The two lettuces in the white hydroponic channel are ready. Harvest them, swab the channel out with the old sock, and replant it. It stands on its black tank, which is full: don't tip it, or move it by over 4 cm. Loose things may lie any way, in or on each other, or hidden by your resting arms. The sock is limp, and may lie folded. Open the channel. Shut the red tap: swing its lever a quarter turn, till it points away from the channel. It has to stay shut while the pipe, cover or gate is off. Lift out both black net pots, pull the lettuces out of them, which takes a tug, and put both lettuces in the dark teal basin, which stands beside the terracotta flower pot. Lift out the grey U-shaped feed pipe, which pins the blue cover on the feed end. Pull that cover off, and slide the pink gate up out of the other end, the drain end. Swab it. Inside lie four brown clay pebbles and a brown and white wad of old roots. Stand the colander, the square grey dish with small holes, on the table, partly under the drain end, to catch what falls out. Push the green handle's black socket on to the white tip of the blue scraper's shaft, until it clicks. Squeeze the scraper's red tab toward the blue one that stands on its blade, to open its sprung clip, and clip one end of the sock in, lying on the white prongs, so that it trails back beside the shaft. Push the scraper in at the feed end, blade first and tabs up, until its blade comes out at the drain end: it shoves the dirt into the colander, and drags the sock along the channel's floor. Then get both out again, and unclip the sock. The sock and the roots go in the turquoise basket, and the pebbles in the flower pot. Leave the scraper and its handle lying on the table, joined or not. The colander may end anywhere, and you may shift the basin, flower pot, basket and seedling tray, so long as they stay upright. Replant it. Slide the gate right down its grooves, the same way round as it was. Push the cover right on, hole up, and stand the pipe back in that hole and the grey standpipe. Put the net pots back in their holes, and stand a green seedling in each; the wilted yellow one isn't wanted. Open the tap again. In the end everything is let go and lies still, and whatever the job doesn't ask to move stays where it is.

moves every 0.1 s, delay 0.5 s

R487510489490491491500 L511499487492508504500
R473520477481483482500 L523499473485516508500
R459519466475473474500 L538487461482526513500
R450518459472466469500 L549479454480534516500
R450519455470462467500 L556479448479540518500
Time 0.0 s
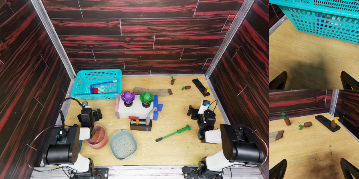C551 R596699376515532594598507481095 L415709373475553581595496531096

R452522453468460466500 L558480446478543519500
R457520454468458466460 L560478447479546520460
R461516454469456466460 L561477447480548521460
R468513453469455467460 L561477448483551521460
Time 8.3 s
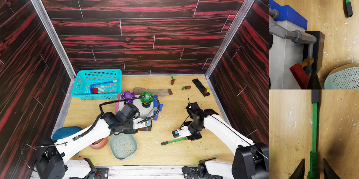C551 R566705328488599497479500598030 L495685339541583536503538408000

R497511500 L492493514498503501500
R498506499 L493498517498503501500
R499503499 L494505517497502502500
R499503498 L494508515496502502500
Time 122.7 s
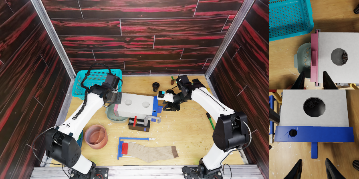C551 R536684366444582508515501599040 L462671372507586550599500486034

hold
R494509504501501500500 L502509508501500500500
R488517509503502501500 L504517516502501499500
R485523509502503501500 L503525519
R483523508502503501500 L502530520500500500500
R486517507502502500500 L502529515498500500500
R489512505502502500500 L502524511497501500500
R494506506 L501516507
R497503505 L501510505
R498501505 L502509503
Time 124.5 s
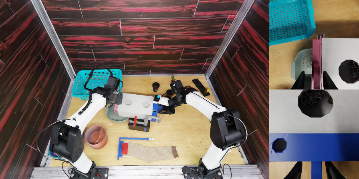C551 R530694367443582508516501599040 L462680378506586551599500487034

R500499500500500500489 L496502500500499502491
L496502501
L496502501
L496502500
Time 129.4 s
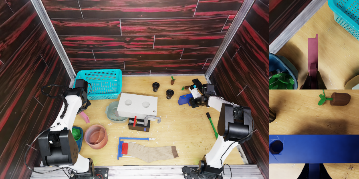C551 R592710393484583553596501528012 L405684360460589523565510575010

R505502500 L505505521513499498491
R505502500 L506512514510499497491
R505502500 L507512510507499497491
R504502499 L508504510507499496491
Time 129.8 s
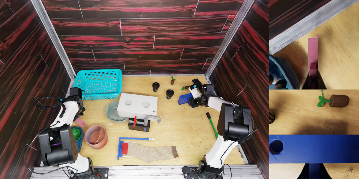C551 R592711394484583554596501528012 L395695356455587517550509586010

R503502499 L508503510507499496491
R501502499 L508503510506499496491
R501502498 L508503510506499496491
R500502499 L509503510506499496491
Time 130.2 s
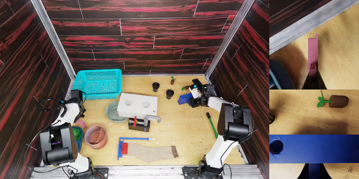C551 R592711394484582555596501528012 L394699357454586520549507587010

R500502499 L509503510506500496491
R500502498 L509503510506500495491
R500502498 L509503510506500495491
R500502499 L509502510506500495491
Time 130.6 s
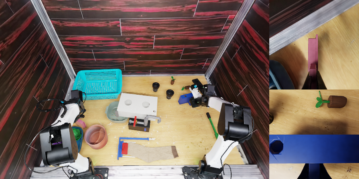C551 R593711394484582555596501527012 L394699357453586520549506587010

R500502499 L509502510506499495491
R500502499 L509502510506500495491
R500502499 L509502510506500495491
R500502499 L509502510506500495491
R500502499 L509502510506499495491
R500502499 L509502510506499495491
R500502499499500500525 L501501501505499494491
R500502499499500500525 L493501492505499493491
R500501499499500500520 L494500493505500494491
R498492502 L500500495503501495491
R498486506504499500500 L508500500502503495527
R498486506504499500500 L510500501501503495527
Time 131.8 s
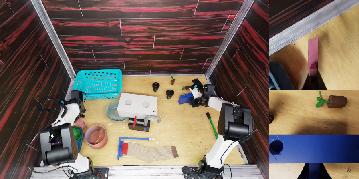C551 R593711394484582555596500527015 L394700357453586520549506587010

R498487506504499500500 L510499501501503495521
R498487506504499500500 L510495505503503495500
R498487506504499500500 L510495505503502495500
R499488506504500500500 L509495505503502496500
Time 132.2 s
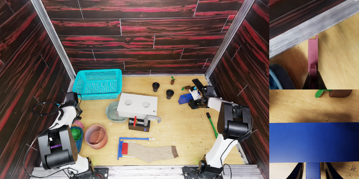C551 R593715392485585551596501526035 L390700355453585522546502589012

R499490505503500500500 L507494505503501497500
R500494504 L504493505503501498500
R500489491500499502500 L501494504
R500482478498498503500 L500495504
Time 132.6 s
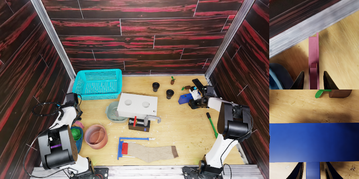C551 R593714392485584552596501527035 L390701354455587521547503588035

R504477461499498503500 L500497502
R511479447500499504500
R522499433501503504500 L506491492498499500500
R529513428502505504500 L513483484496499499500
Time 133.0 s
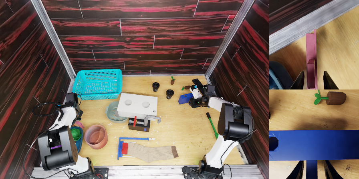C551 R593711393485583554596500527035 L392700354458588523548500588035

R539523430504510502490 L527474480496503499500
R546522437507512500490 L536471478497507499500
R545521449508514499494 L551483479496514494500
R542521457507514500500 L561496482495519490500
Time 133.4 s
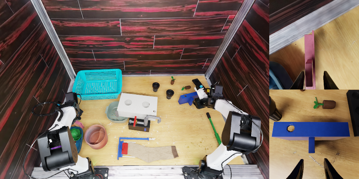C551 R598699382485579559597500525035 L392700354458588523548500588035

R523516476505507500500 L571513490492523482500
R508510490503501500500 L578525496490526475500
R497505499502498500500 L577529502486524468500
R494506500501497501500 L576528507484523465500
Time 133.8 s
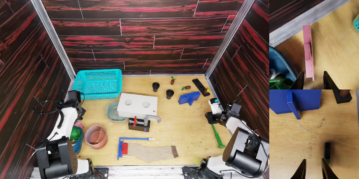C551 R615705358495576564600501507026 L403689351462588528556498583035

R494508498 L563519514485519469500
R493508497 L553510517489516474500
R494509497499499503500 L534505510493510483500
R496507498 L520505502495506490500
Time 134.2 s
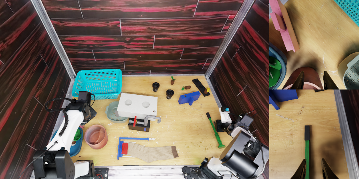C551 R622707353502573568600499499026 L426692350488595530573488567035

R498505499 L510506496496504495500
R499504499 L506506496497503497500
R499504499 L504506497497503498500
R499503499 L503507497497503499500
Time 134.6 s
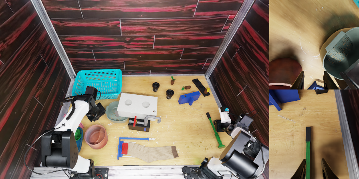C551 R621708353500573568600499501026 L441695357517597520578475557035

R500502499 L502507497497502499500
L501505498
L501502498
hold
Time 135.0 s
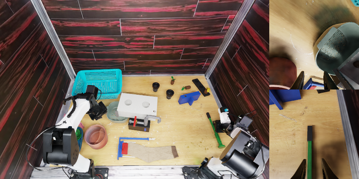C551 R621708353499573568600500501026 L443695357521596519578472556035

hold
hold
hold
R500502505501501499500 L503511505502499500500
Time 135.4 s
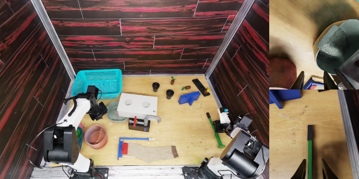C551 R621709352499573568600501501026 L443696357522596517578472555035

R501504511502501498500 L505522511504498500500
R500509517502501498500 L507531509503498500500
R500513520502501497500 L506535508501497500500
R502514520501501497500 L504527506501497501500
R503514518501502497500 L502520504501497501500
R505510514500502497500 L500512503501497501500
R504507511500502497500 L498507502
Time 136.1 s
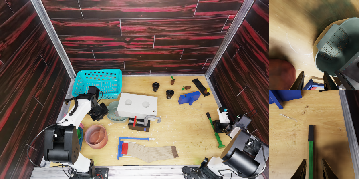C551 R619711354497573569600501502026 L445701357523596516579472555035

R505502508500502497500 L498505502
R506500506501502497500 L498505501
R506500504500502498500 L497505500
R506500503 L497505500
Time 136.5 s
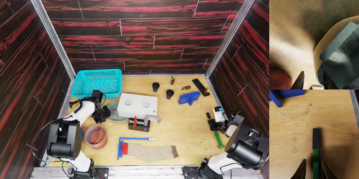C551 R617716358496574568600503504026 L447707357523596515579473555035

R505500502 L498504500500498501465
R505500502 L498503500500499501465
R504500502 L498501500500499501484
R504500501 L498501499
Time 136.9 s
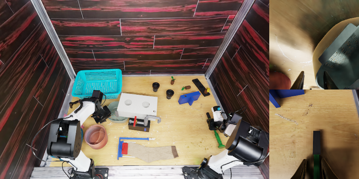C551 R617718360496573568600502504026 L447708358523596516578472555035

R503500501 L498501499
R502500500 L498501499
R501499500500500499474 L499501499
R500499500500500500474 L499501499
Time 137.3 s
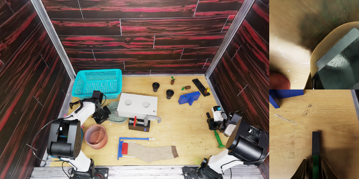C551 R618718361497573568600501503026 L447709358523596517578472556005

R500500500500500500490
R500500500500500500492 L499501499
R500500500500500500492 L499501499
R500500500500500500492
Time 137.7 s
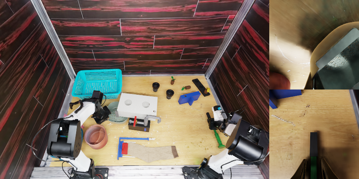C551 R619718361498573568600501502010 L447709358523596517577472557005

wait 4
R498495497498500501492 L496501504
R496489495497500502492 L494501508500501501496
R497480497499500501492 L492501513
R499471500501500499492 L491501518
R501473503503499498492 L489501521
R501480504504499498492 L488501522
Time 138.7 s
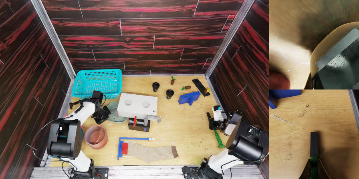C551 R619718361498573568600501502009 L447709358523596517577472557005

R500488503503499499492 L491501516
R499492501 L493501510
R499491502 L495501505
R499491503503499499492 L495501505
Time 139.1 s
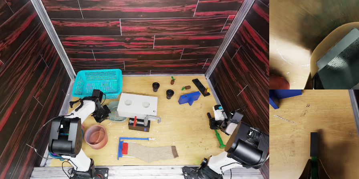C551 R619713360498575566600501501009 L446709361523596516577472557005

R500491503503499499492 L495501505500501501524
R500492502 L495501505500501501524
R499495502 L496500504500500500518
R499497502 L501493505
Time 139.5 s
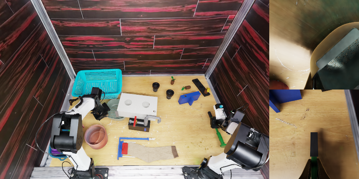C551 R619713360498575566600501501009 L445709364523596516578472557005

R499498501 L503490506503501498500
L504491505503500498500
L503493502
L503495500
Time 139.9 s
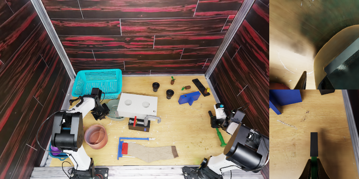C551 R619711360499574567600500501009 L443711363521597514578475557027

L502495500
L502496499
L502497499
L502499499
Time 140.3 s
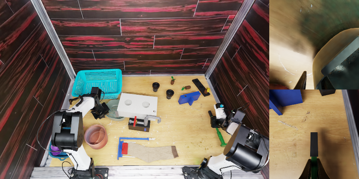C551 R619711361498574568600501502009 L443710365521597515579474556027

L502501499
L501502498
L501502498
L501502498
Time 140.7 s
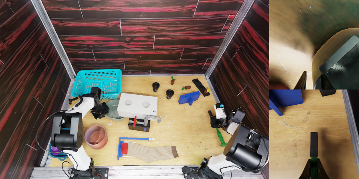C551 R618710361498573568600501502009 L443709365521596517579473556027

L501502498
L500502498
L500502498
L500502498
L500502498
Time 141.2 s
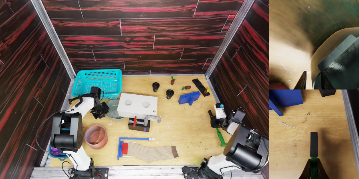C551 R619710361498573568600501502009 L443709365521596517578473556027

L500502498
hold
hold
hold
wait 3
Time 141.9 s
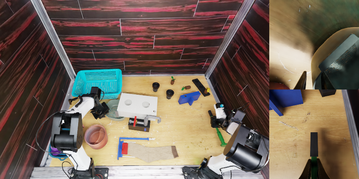C551 R619710361498573568600501502009 L443709365521596516578473556027

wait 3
L498488494499504500500
L496476488498508499500
L500463484504519497500
L503453486511528496500
L512454481518540494500
L520459476522548493500
L529466468524554494500
L534471462524557495500
L541474462527559496500
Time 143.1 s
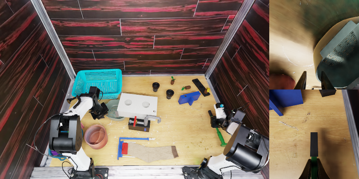C551 R619710361498573568600501502009 L443704361524596514582472550027

L546476463529560495500
L550483464531560495500
L552489466533559494500
L555501470535558493500
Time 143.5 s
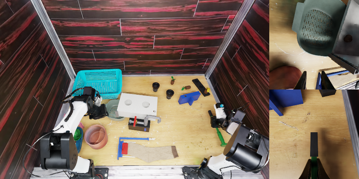C551 R619710361498573568600501502009 L448691354536591522592462505027

L557509475538557490500
L555525481537554489500
L554536487536550487500
L543544491527539489500
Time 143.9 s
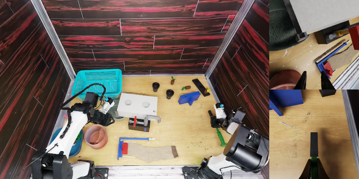C551 R619710361498573568600501502009 L463685339553583518572467439027

L535547493519530490500
L524526502514519491500
L518506508512511492500
L514491512511507492500
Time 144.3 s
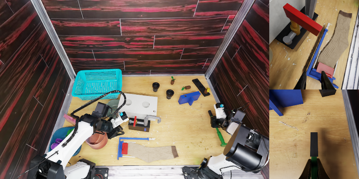C551 R619710361498573568600501502009 L478695328566575507526485405027

L511490508508505493500
L509492504505504495500
L508493503503504495500
L506495502502503496500
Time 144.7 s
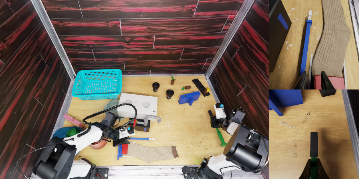C551 R619710361498573568600501502009 L484710324568573498505492400027

L504496502501502498500
L502498502
L501499501
L501499502
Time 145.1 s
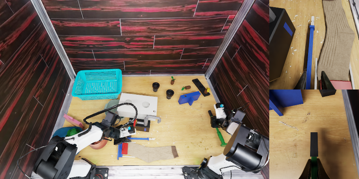C551 R619710361498573568600501502009 L485708326571571501502499400027

L501499502
hold
hold
hold
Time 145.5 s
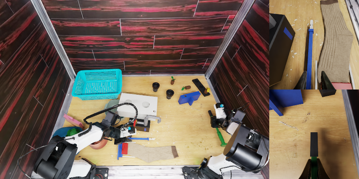C551 R619710361498573568600501502009 L487708326572569500499500400027

hold
L505502504501499499500
L511504508502499499500
L517508510502499499500
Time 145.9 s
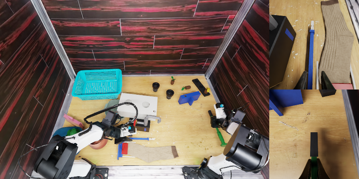C551 R619710361498573568600501502009 L487707326572569500499501400027

L520511511503498499500
L520512510503498499500
L518513510503497499500
L512513507502497501500
L507512504501497501500
L502508504501497502500
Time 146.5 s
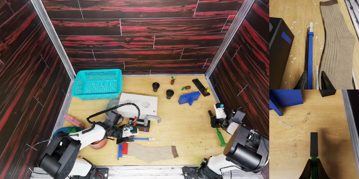C551 R619710361498573568600501502009 L491710326573568497497500400027

L499505504501497501500
R478499490496490502492 L498505503501497502500
R456498480492480503492 L498504503501497502500
R434491473492469503492 L497505503501497502500
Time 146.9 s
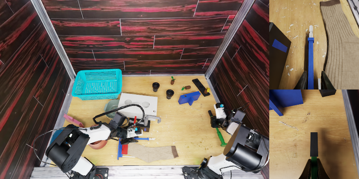C551 R619710361498573568600501502009 L497714326573568496495500400027

R420487469493461504492 L497505503501497502500
R414487465494456505492 L497504502500498502473
R412489461495454506492 L497505500500498502473
R413491459496452506492 L497504499499499501489
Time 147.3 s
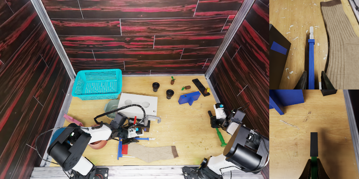C551 R616710359495575566600500507009 L497714327574568497496500400027

R415492457498451507492 L497504498499499501492
R417492456500450507492 L497504498499500501493
R419492456501449508492 L497504498499500501493
R421491455501449508492 L492497491497500503493
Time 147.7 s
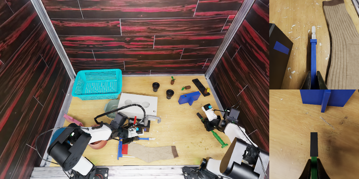C551 R596704353474577558591500541009 L497714328573568499497501400010

R424490455501450509492 L488489484495500505492
R433490461500458508492 L483480479494498505492
R442492466498466507492 L482471479495496503492
R456495477497479505492 L487461487499494500492
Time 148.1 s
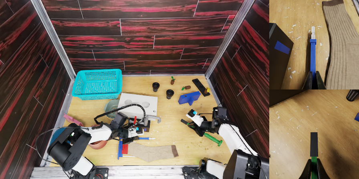C551 R567701341445576535554501584009 L497714328573568499498501400009

R466498485496488504492 L491456495501492498492
R476500490495495503492 L495468499500494498492
R481501493494498503492 L498479501499496499492
R488502495494500502492 L501487501
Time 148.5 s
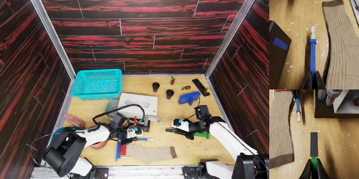C551 R545697330431572507507497600009 L494709325571570500500500400009

R493503496494500502492 L502489501
R496504496494501501492 L503487503
R497504496494500501492 L504486504
R497504496495500501492 L504487503502500497492
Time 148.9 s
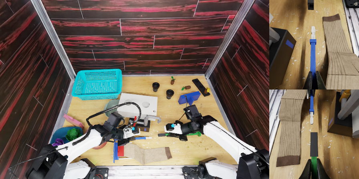C551 R536696326429571499495496600009 L491701323572569505506501400009

R498504495495500501492 L503491501
R498503496495500501492 L501495500
R498501496496500501492 L501498499
R499501496
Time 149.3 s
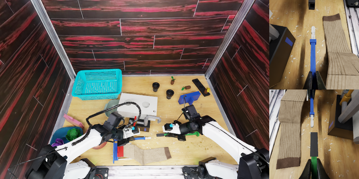C551 R535696326429570499495496600009 L491700323571570505507499400009

R499500497
R500500498
hold
hold
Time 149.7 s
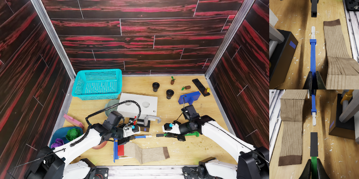C551 R534697326429570497495500600009 L491698324572569506508501400009

hold
hold
hold
hold
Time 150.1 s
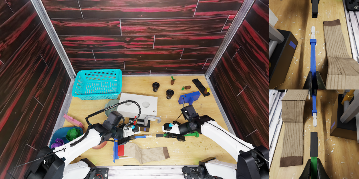C551 R534697325428570496495501600009 L492698324572569506508501400009

hold
R496504504502499502492
R492508509503498505492
R491511506502498504492
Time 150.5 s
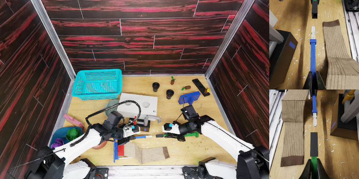C551 R534697325428570496495501600009 L492698323572569506507500400009

R491512501500498502492
R493506499
R496503500
R498503501
R499503501
R500503500
R500503500
